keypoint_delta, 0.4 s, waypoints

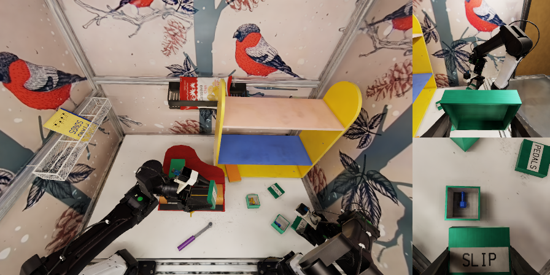R 429 787 201, -31 88 35, 70 -3 71, 64. L 21 512 220, 99 1 -17, -17 -1 -99, 63. Camera 875, 2 75 67, 100 -2 0

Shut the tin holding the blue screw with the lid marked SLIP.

R493501495517493530461499471 L500500500507501539493500460
